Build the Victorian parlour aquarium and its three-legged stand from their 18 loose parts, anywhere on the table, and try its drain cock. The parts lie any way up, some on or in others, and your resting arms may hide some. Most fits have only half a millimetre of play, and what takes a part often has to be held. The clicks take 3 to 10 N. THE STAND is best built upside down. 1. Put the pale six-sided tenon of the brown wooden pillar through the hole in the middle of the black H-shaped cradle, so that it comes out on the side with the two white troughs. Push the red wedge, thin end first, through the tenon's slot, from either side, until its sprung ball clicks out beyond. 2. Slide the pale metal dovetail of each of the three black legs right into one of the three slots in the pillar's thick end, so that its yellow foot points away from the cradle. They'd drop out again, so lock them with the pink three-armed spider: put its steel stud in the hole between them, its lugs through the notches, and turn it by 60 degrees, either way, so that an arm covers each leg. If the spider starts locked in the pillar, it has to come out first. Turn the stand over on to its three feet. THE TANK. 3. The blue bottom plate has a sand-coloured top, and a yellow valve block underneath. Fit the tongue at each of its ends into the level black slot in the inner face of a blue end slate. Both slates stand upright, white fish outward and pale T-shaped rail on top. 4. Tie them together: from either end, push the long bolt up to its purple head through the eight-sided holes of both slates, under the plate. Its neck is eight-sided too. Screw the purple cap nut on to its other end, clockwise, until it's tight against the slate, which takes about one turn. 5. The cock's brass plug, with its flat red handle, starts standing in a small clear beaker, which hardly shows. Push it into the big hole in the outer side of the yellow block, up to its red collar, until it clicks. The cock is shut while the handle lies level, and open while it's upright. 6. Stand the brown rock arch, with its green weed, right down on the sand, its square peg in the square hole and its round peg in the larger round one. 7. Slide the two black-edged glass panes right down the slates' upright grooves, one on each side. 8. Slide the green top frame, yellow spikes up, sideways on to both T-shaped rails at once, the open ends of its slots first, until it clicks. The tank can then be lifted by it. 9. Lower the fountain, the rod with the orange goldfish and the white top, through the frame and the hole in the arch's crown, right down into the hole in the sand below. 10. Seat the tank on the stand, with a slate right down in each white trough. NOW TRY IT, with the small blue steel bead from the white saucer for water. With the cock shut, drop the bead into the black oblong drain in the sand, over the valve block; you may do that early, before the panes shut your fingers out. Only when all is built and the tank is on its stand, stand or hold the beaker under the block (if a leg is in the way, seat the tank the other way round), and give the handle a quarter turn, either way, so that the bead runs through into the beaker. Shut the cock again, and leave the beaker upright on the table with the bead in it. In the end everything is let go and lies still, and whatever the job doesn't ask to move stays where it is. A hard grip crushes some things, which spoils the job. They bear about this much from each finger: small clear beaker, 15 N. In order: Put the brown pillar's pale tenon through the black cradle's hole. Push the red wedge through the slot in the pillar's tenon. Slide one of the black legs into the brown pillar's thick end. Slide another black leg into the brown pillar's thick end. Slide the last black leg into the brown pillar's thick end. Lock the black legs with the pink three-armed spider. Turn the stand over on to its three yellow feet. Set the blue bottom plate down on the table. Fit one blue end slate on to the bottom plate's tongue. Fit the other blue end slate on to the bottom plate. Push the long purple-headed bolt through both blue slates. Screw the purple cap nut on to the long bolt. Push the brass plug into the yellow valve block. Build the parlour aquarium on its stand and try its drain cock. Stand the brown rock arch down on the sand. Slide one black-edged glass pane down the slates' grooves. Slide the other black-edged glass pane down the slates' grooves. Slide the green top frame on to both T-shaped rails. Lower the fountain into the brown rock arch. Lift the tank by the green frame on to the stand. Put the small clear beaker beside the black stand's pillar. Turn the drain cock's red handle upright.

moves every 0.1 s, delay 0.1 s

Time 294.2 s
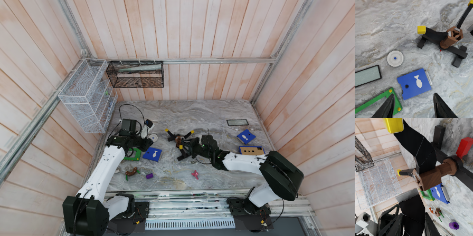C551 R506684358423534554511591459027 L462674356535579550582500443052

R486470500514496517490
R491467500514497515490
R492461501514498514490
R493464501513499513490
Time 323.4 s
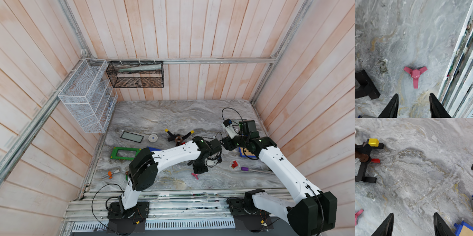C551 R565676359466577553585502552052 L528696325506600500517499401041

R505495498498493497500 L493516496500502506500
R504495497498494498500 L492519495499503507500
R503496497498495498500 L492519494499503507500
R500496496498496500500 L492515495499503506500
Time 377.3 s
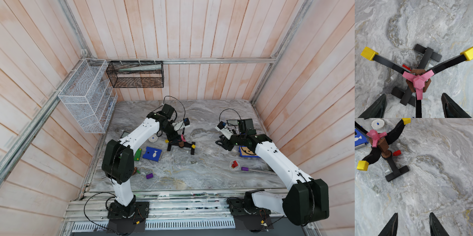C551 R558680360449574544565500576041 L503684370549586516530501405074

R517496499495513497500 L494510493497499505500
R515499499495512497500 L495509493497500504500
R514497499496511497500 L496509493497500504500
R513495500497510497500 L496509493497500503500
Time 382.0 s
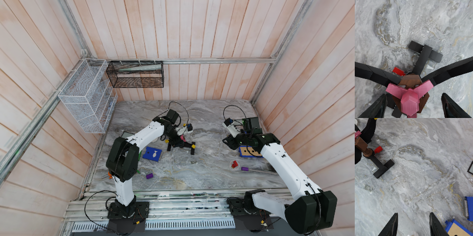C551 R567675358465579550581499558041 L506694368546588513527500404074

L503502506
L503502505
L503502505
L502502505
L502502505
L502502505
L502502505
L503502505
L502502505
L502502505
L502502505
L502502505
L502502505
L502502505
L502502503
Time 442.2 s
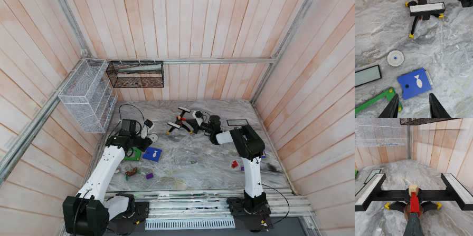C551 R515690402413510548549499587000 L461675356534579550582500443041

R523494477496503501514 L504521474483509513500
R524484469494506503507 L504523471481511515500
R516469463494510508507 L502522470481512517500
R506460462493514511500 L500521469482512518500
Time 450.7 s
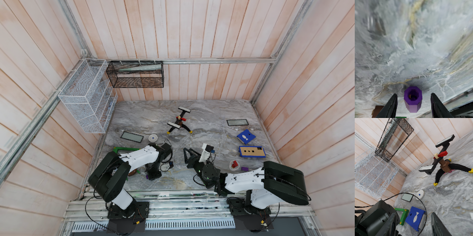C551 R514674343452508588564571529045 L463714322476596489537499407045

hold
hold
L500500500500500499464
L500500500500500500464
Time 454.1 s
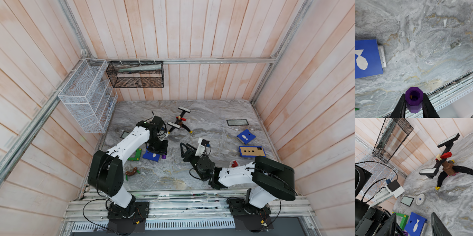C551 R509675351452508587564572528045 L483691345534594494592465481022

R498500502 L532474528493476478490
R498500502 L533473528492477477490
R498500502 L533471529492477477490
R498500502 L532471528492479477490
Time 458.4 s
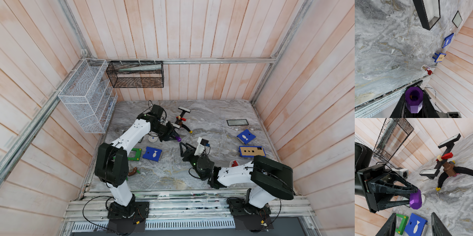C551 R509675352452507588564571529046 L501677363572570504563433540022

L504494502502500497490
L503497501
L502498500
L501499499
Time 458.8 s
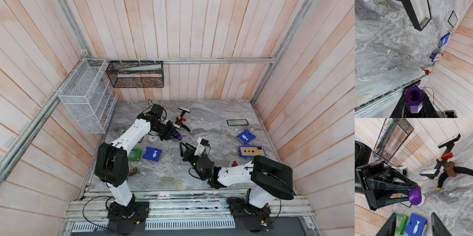C551 R509675352452507588564571529046 L502676364573568505561431539022

L501499499
L501499498
L501499498
R497502507499499500500 L501499498
R494503513497499500500
R494503513497499500500
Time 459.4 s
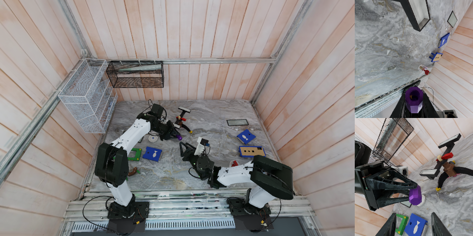C551 R508675354453507588564572528046 L502676365573568505561431539022

R493504511497498500500
R493507508497498499500
R493509508497498499500
R495508505497498499500
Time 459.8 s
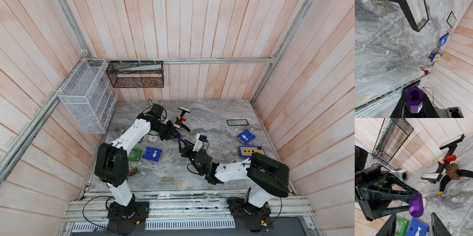C551 R506675358452508587563572528046 L502676365574567505561430539022

R495506504497499499500 L499500498
R495505505
R494505507
R495507507 L500498499
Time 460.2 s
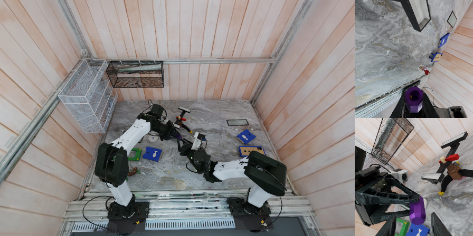C551 R505674360451508587563573528046 L502676365574567505561431539022

R497507504
R498506501
R500505500
R500505500 L499498499
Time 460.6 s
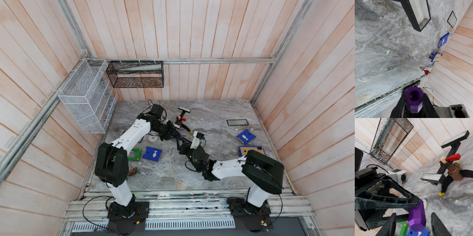C551 R504675361451509587563572528046 L502676364574567505561431539022

R500505500
R500505500
R500505500
R500505500
R500504500
R500503500
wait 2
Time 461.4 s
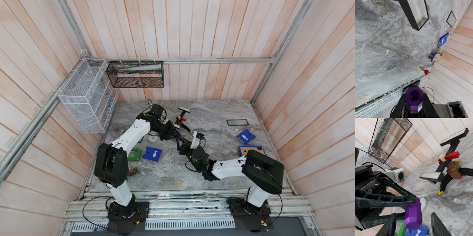C551 R504676361451510586563572527046 L502675364574567505561430539022

hold
hold
R500500500500500500463
R500500500500500500463
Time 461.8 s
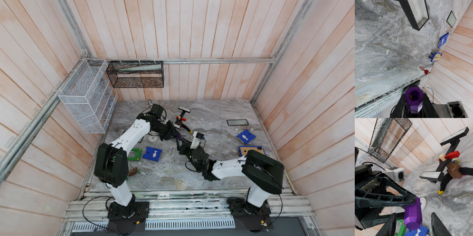C551 R504676361451510586563573527037 L502676364574567505561430539022

R500500500500500500480
R501500500500500500488
R501500500500500500488
R500500500500500500488
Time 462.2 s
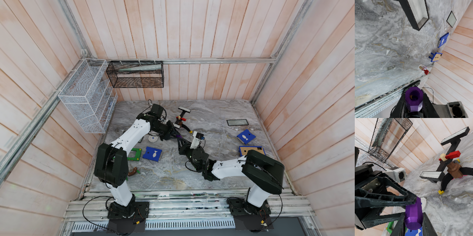C551 R504676361450510586563573528022 L502676364574567505561430539022

hold
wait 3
L500501500499500500514
hold
L500501500500500500496
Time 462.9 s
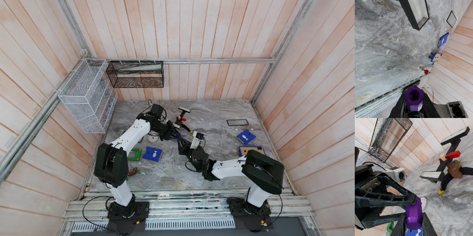C551 R504677361450511586563572527022 L502676364574567505561431539034

L500501501500500500488
L500501501500500501494
hold
hold
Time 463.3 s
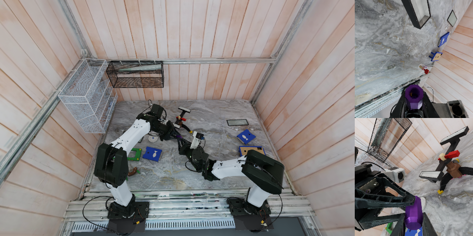C551 R504677361451511586563572527022 L502676364574567505561431539022

L500500502
L498499502501500500512
L496497502501500500512
L493494502501500500518
L491490502501500500512
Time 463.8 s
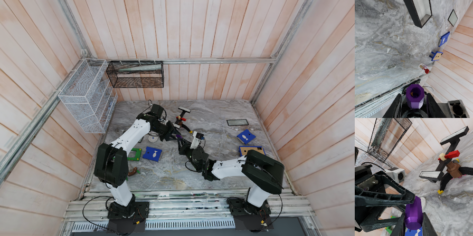C551 R504677361451511586563572527022 L502676363574567504561431539039

L485484502502500500508
L483478503
L483476502503500500500
L485479501
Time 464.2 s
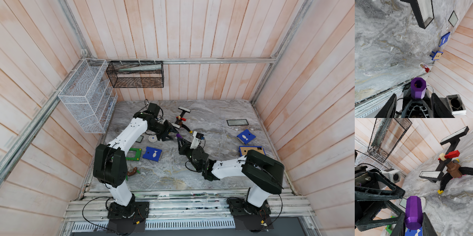C551 R504677361451511586563572527022 L497673363573568504561432540047

L488484499
L490487499
L491488500
L492487501
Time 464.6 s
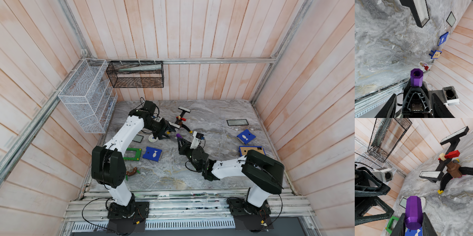C551 R504677361451511586563572527022 L494669363573568504561432540047

L492487502
L492487502
L494489502
L496491502
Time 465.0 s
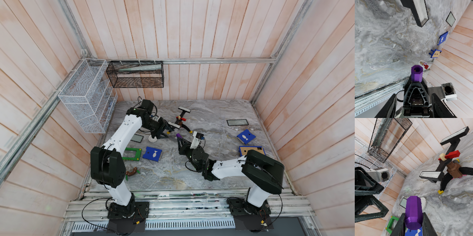C551 R504676361450511586563573527022 L491667363573568503561432540047

L498493502
L499493503
L499493504
L499493504503500499500
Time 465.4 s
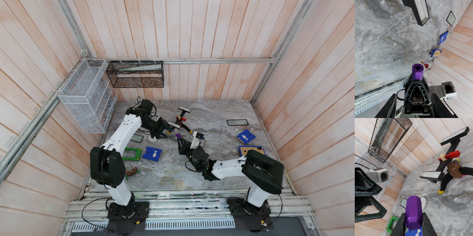C551 R504676361450511586563573527022 L491667362573568503561432540047

L499493504503500499500
L499493504503500499500
L499493504
L499493504
L499494504
L499495503
L500498502
hold
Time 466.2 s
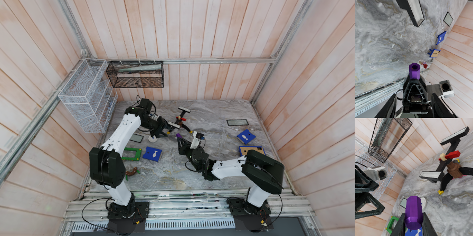C551 R504676361450511586563573527022 L491665363574567504561431539047

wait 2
R508505495498499493490 L495502499505503504500
R516510489495498485490 L490503498510506507500
R524515484492497478490 L485505497514508510500
R529519481491496474490 L481508497516509513500
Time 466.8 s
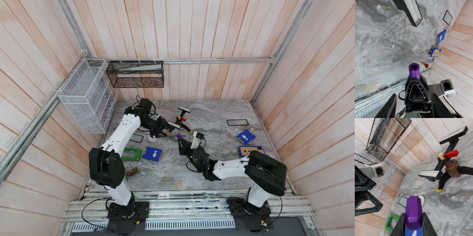C551 R506676359450515585567569527022 L490664363573568506564429531047

R530528480489495470490 L480512497516509514500
R531538480486494467490 L479517496515509515500
R533543479484494466490 L478520495514509516500
R535542477484494467490 L478519496515509516500
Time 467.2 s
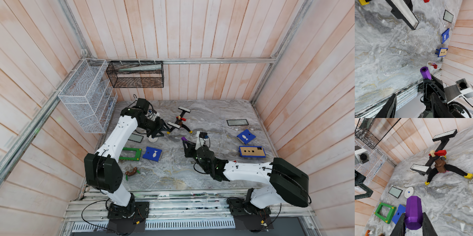C551 R514678354451533581580555525022 L485664361567574512573432512047

R535538476483493468490 L478518498515509516500
R534533476483493469490 L478517499516509516500
R534529477482492471490 L478517501517509516500
R535528476482492472490 L478517502517509516500
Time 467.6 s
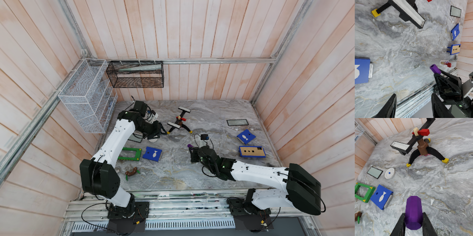C551 R522685348458556571590537524022 L480667359559579517580441495047

R538529474481492473490 L478516503518509516500
R538529472480492473490 L479515504518509516500
R539527471479491475490 L479515504518509516500
R539525471478491476490 L479514505519509516500
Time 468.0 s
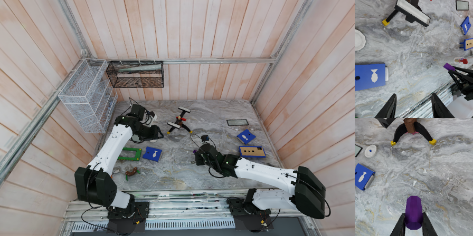C551 R529690344467573560594523525022 L476668357553582523585451480047

R540524470477491477490 L478514505519509516500
R540523468476491478490 L478513506519509516500
R540524467475491478490 L478512507519509516500
R541526465473491478490 L479512507519509516500
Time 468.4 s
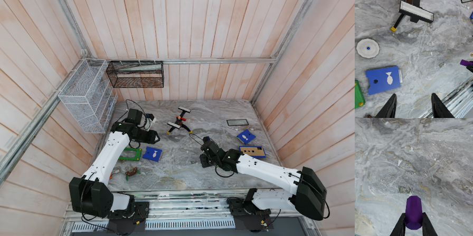C551 R539695338478588541595511528022 L470670356546582533586467462047

R540527465473491480490 L480512507518508515500
R537524466474492482490 L481511508516507514500
R533519469477493485490 L483509509514506513500
R524513474483494488490 L487508510510504510500
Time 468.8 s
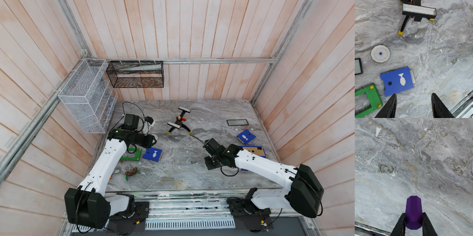C551 R547701332489597521595504532022 L466672355541581541585482450047

R522510476485495490490 L489508509509503509500
R521509478485496491490 L490509508508502508500
R521509479485497491490 L490509507507501507500
R520509480486497491490 L490508507507501507500
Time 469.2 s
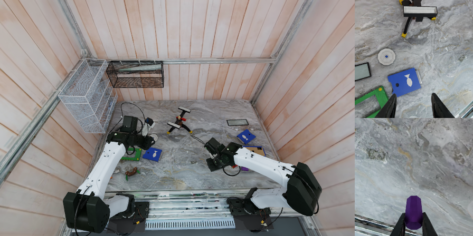C551 R550702330492599513594503534022 L465672355539581544583490445047

R519509479487496491490 L490507508507500506500
R520508479487497491490 L490508507506500506500
R520508480486497491490 L491508507506500506500
R518506481488498492490 L492507508505500506500
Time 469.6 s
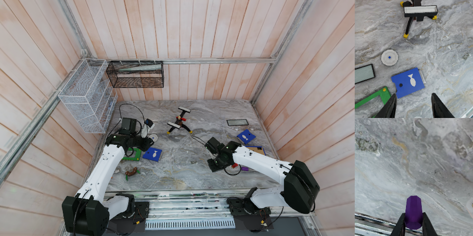C551 R552704328495600508593502536022 L463673354538580547582494443047

R516505482489498493490 L493507508504499505500
R514503483491498494490 L494507508503498504500
R513503484492499494490 L494507508502498503500
R513503484492499494490 L494508507502497503500
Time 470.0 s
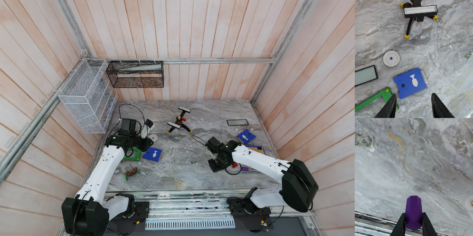C551 R553704328496600505593502536022 L463673355538579548581497442047

R513503485492499494490 L494507507502497503500
R513503484492499494490 L495508507502498503500
R513503485492499494490 L495507507502498503500
R513503485492499494490 L495507507502498503500
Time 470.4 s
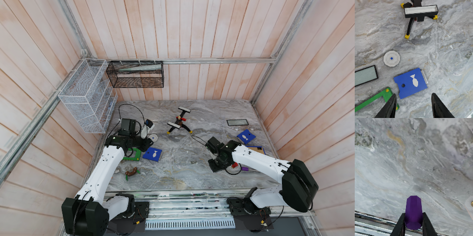C551 R553704328496600505593502537022 L463673355538579548581497442047

R513503485492499494490 L495507507501497503500
R513503485492499494490 L495507507501497503500
R513503485492499494490 L495507507501497503500
R512503486493500494490 L495507507501497503500
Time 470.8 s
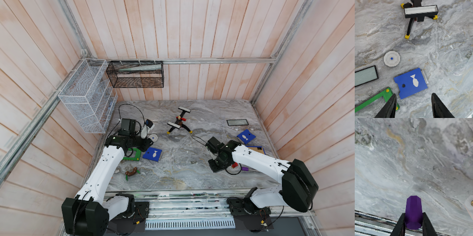C551 R554704327497600503593502537022 L463673355538579548581497442047

R510502487494500495490 L495507507501497503500
R510502488494500495490 L495507507501497503500
R510502488494500495490 L496507505501498502500
R510502488494500495490 L497506504
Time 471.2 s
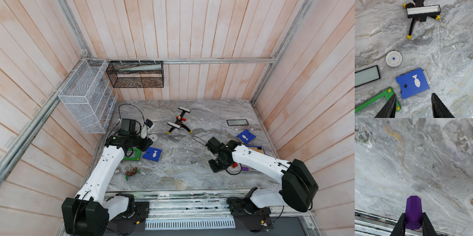C551 R554704327497600503593502537022 L462673356535579550582500443047

R510502488494500495490 L499504503
R510502488494500495490 L499503503
R508502490495500496490 L499503502
R506501492496500497490 L499503501
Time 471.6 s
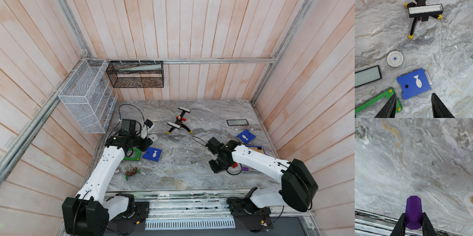C551 R555705325499600500593500537022 L462674356535579551582500443047

R503501495 L499503501
R502501497 L499503501
R501500498 L499503501
R501500498 L499503501
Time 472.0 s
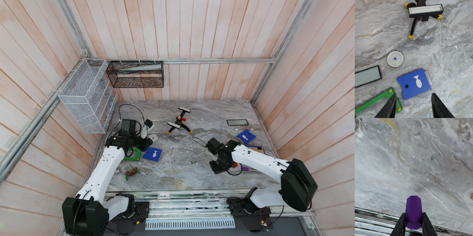C551 R556705325500600499593500537022 L462674356535579551582500443047

R501500498 L499503501
R501501498 L500503501
R501501498
R501501498
R501501498
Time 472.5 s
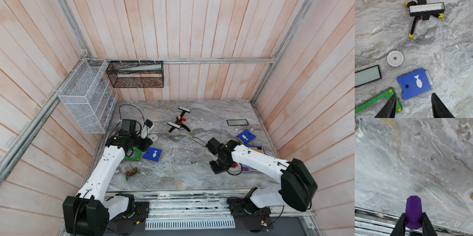C551 R556705325501600498593500537022 L461675356535579550582500443047

R501501498
R501501498
R501501498
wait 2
R501505499
R501508500499500499490
R500511500
R501510499
R501510499499501499490
R501510500
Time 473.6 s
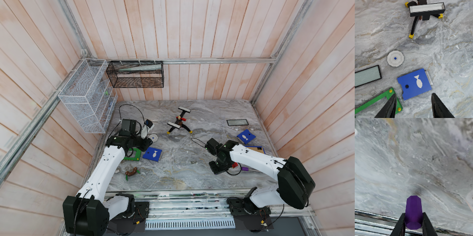C551 R556707325502600497593499537022 L461675356535579550582500443047

R501512500
R501513499
R501509500
R501507500
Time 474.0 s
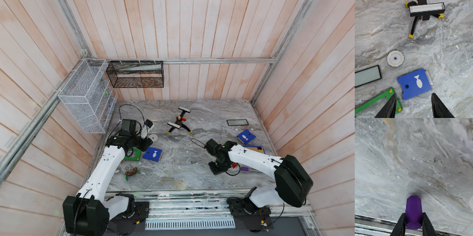C551 R556709325502600496593499537022 L461675356535579550582500443047

R501504500
R501504499
R502504499
R502504499
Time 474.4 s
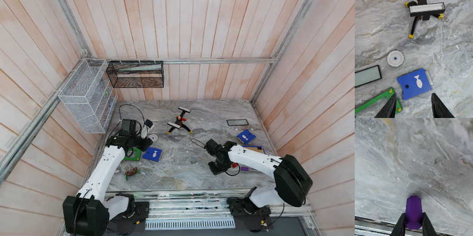C551 R556709325502600497593499537022 L461675356535579550582500443047

R502504498
R502504498
R502504498
R502504498
R502504499
R502503499
R501502500
hold
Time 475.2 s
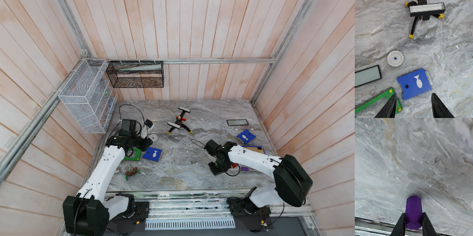C551 R556710325502600497593499537022 L461675356535579550582500443047

hold
hold
hold
R501501500499501500526
R500501500499501500526
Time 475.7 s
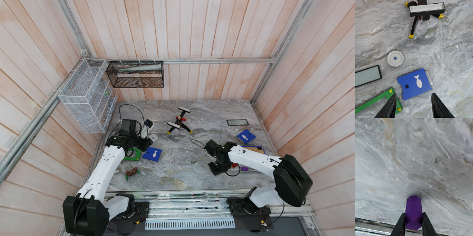C551 R556710325502600497593499537028 L461675356535579550582500443047

R500500500500501500519
hold
hold
hold
